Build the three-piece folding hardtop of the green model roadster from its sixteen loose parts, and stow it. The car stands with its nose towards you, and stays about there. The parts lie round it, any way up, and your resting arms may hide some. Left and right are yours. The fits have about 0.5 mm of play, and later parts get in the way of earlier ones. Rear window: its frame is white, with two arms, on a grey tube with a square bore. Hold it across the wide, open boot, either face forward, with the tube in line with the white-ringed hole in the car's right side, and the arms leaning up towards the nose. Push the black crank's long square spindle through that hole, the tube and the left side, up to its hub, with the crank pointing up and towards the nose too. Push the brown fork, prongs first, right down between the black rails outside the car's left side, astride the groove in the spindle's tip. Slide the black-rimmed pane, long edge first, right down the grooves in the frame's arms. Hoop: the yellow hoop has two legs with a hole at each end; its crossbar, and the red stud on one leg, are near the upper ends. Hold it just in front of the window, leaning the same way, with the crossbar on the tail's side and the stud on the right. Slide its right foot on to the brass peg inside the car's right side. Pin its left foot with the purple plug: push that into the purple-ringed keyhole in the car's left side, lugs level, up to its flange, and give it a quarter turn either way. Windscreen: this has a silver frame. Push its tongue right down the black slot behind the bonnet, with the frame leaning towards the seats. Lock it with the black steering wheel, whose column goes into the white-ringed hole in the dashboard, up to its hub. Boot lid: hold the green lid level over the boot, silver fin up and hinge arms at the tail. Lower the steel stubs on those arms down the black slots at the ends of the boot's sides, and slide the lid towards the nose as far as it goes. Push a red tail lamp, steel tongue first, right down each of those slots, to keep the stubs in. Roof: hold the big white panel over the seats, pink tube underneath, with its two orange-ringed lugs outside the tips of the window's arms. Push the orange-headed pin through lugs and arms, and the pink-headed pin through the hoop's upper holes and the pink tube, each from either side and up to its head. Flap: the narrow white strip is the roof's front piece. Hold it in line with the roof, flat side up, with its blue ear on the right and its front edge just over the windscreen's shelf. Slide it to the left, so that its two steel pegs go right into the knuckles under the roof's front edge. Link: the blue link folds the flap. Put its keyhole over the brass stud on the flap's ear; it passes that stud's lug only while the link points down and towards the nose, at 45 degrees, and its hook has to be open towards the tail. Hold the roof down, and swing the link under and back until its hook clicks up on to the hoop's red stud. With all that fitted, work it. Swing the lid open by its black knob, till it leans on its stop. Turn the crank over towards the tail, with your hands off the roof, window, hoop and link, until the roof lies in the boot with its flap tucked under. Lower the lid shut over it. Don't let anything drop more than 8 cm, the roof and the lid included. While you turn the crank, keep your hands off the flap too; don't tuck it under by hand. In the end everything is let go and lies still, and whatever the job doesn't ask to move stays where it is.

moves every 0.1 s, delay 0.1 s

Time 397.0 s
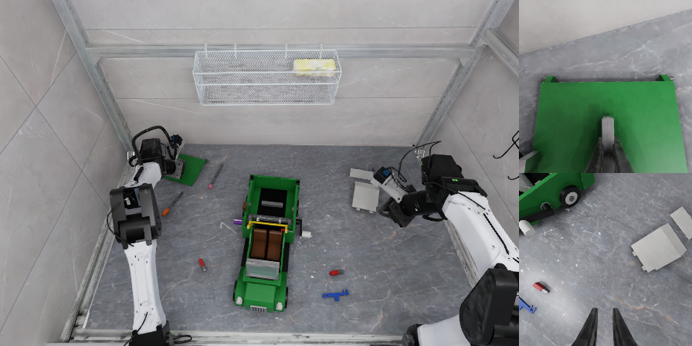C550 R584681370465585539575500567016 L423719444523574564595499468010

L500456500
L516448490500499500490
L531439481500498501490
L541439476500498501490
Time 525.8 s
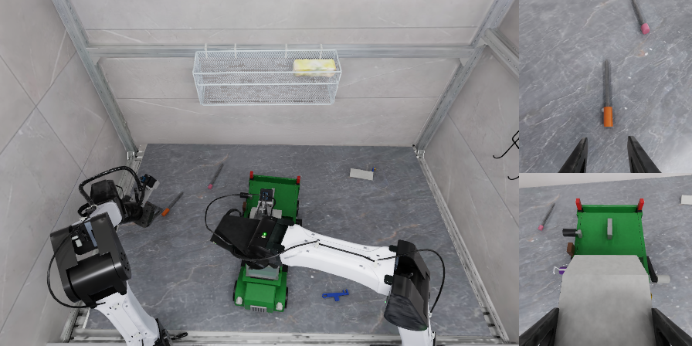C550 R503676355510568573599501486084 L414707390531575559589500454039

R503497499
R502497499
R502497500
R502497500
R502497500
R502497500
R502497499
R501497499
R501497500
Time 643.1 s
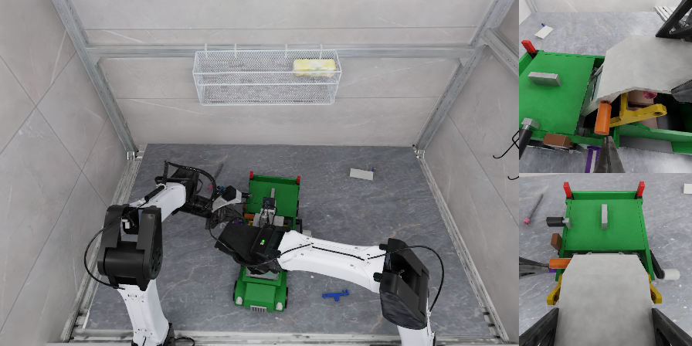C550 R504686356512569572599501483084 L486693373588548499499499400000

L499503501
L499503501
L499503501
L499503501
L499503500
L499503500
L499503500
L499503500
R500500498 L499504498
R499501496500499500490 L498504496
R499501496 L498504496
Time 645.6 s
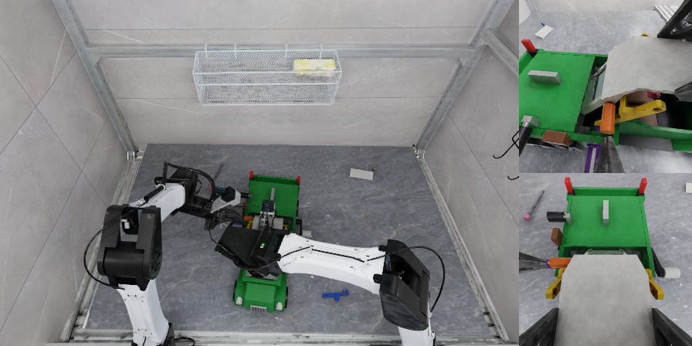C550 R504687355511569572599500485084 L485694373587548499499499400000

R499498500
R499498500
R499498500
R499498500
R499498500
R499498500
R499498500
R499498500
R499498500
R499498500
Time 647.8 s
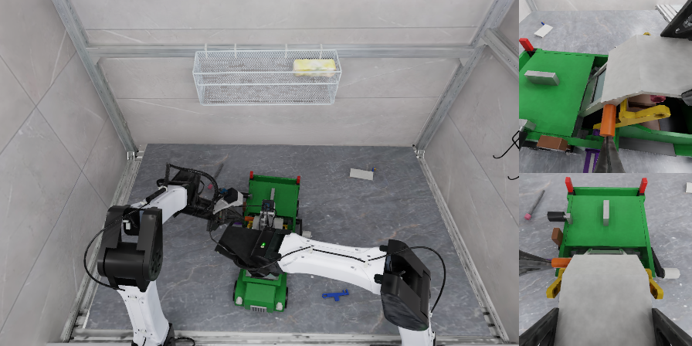C550 R504687355511569572599500485084 L487695373587549499500499400000

L511493495500503496500
L511493495500503495500
L511493495500503495500
L511493495499503495500
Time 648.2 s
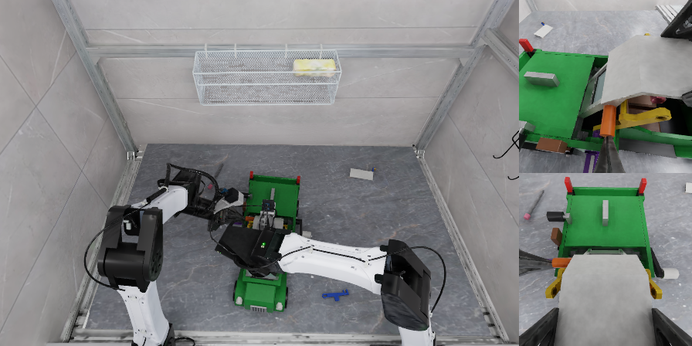C550 R504687355511569572599500485084 L487695373587549500500499400000

L508495496499502496500
L506496498499502497500
L505497498500501498500
L502497499
L499498500
L497498500500501499500
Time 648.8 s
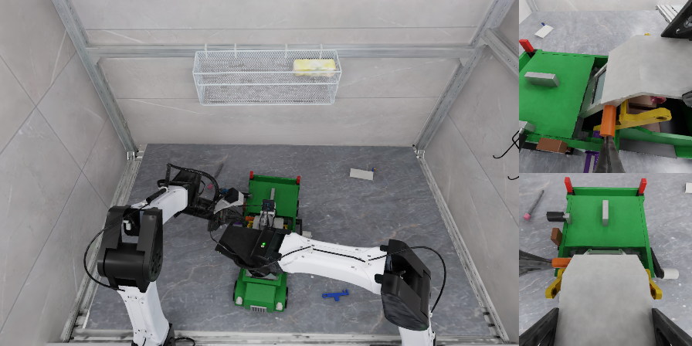C550 R504687355511569572599500485084 L487695373587549500500499400000

L494499501
L493499502500500500500
L493499504
L495499504
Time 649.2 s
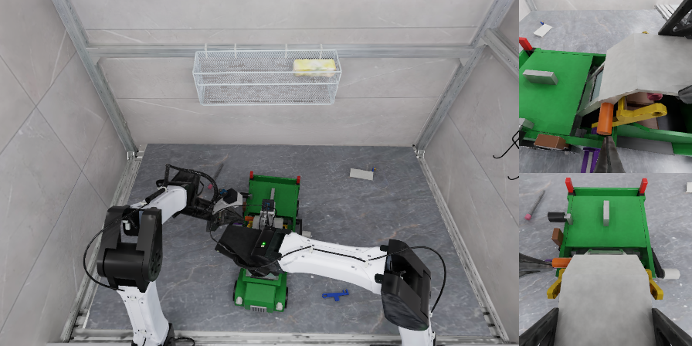C550 R504687355510569572599501485084 L486695372587549500500499400000

L497499504
L498498504
L498498504
L498498505
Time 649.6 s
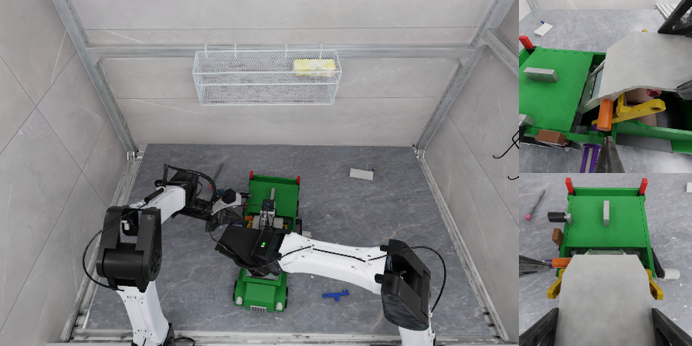C550 R504687355510569572599501485084 L486695372587549499500498400000

L499498505
L499498505
L499498505
L499498505
L499498505
L499499505
L499501503
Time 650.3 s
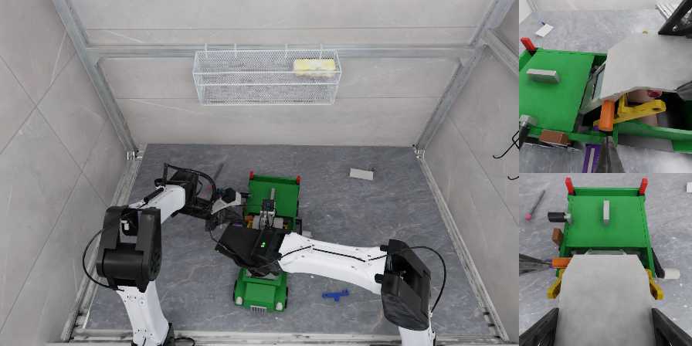C550 R504687355510569572599501485084 L485694373587549500500500400000

L499503501
L500504500
L500504500
L500503500
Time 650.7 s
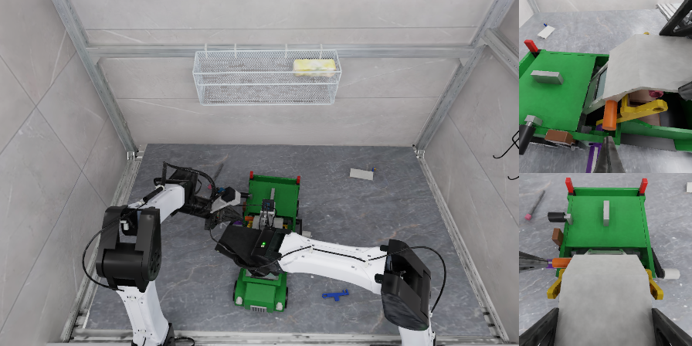C550 R504687355510569572599501485084 L485694373587549500500501400000

L500503500
L500503500
L500503500
L500503500
L500503500
L500503500
L500503500
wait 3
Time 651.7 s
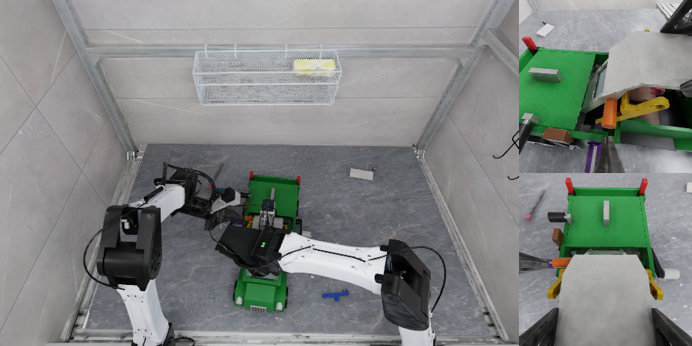C550 R504687355510569572599501485084 L485695373587549500500500400000

hold
R500499501 L501500499499500500539
L500500499499500500539
L494498499499500500525
L488496500
L483495500
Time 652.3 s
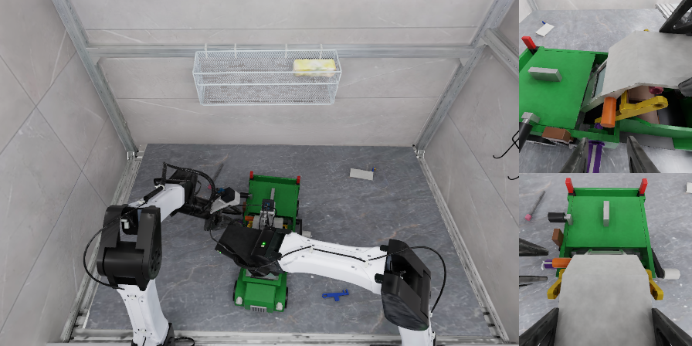C550 R504687355510569572599501485084 L483694374587549500500499400038

L482495499
L484500506498494501500
L485504514497487502500
L486507521496482504500
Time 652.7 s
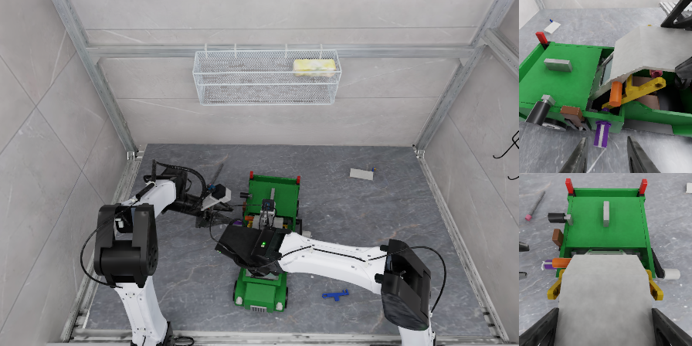C550 R504687355510569572599501485084 L477693376587549504505499400038

L485509526496478505500
L484506530497476506500
L482503533498474507500
L481501536499473507500
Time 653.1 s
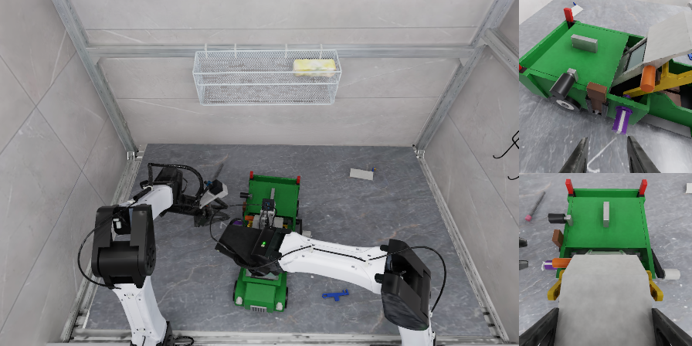C550 R504687356510569572599501485084 L474698382583553515522493403038

L481501537499472507500
L481502536499472507500
L481501536499472507500
L480500537500472507500
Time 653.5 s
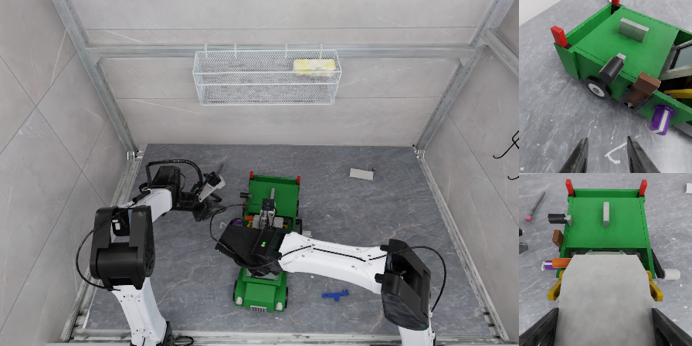C550 R504686356510569572599501485084 L468701392573560533548491413038

L480501537500472507500
L479502537499471507500
L479504537499471507500
L480505538499471507500
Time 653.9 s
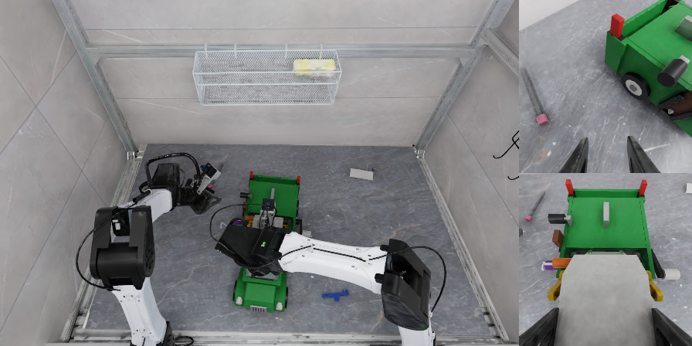C550 R504686356510569572599501485084 L461703400558566548569492428038

L482505540500471507500
L487501532501478505500
L487499530502480504500
L487497528502481504500
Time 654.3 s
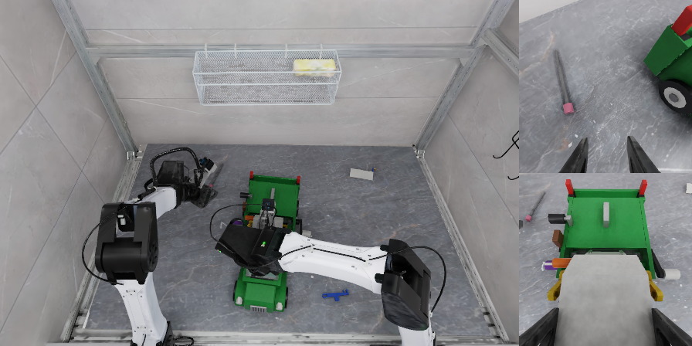C550 R504686356510569572599501485084 L457706407544571555582493444038

L488497529503481504500
L492496523503486504500
L493496520504487504500
L494496519504488503500
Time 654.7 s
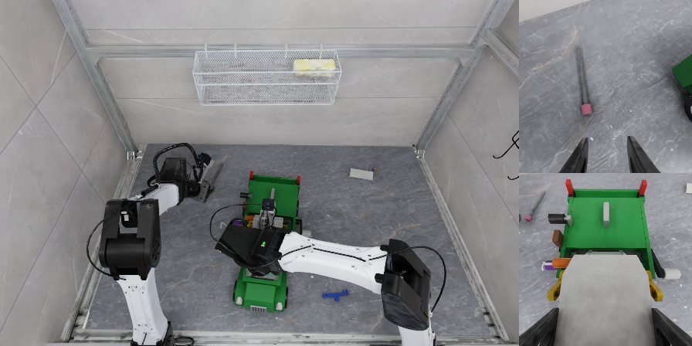C550 R504686356510569572599501485084 L454708412534574559589495455038

L494496519504489503500
L495495519504489503500
L496493517504491502500
L497493516504491502500
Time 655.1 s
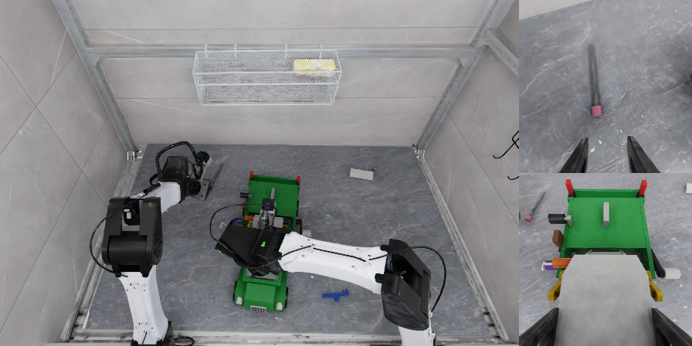C550 R504686356510569572599501485084 L452709415528575560592496462038

L497494516504491502500
L497496514503492503500
L499496512503493502500
L500495510503495502500
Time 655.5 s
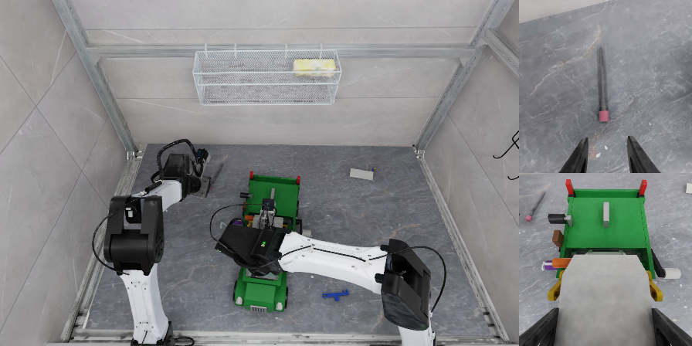C550 R504686356510569572599501485084 L451709417524575562594497466038

L500494508503496502500
L501494507504497502500
L501495507504497501500
L502495506503497501500
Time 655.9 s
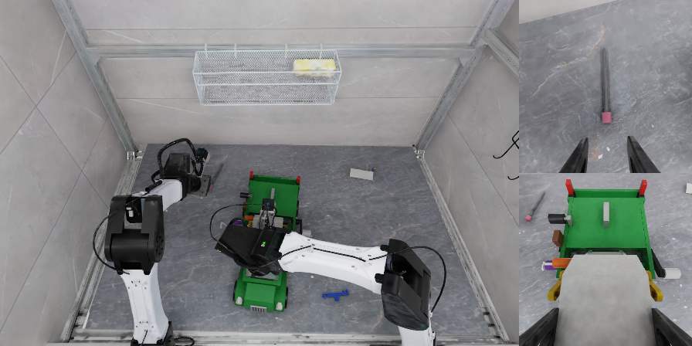C550 R504686356510569572599501485084 L450708417523575562595497468038

L502495506503497501500
L502495506504497501500
L502495506504497501500
L502495507504497501500
L502495506504497501500
L502495506504497501500
L502495506504497501500
L502495507504497501500
L502495507504497501500
L502495506503498501500
L501496505503498501500
L500496505503498501500
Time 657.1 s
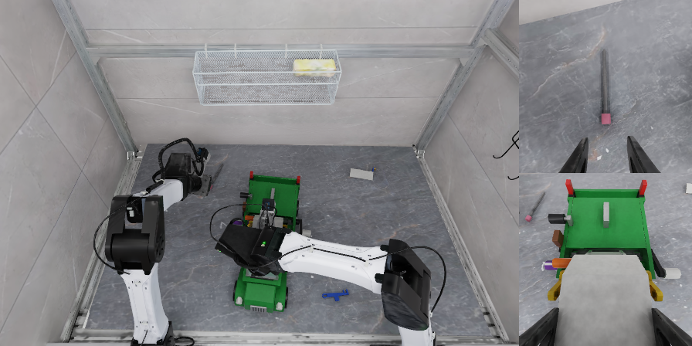C550 R504686356510569572599501485084 L451708417523575562595498468038

L500496505503498501500
L500496505503498501500
L500496505503498501500
L501496505503499501500
L501497504
L501498502
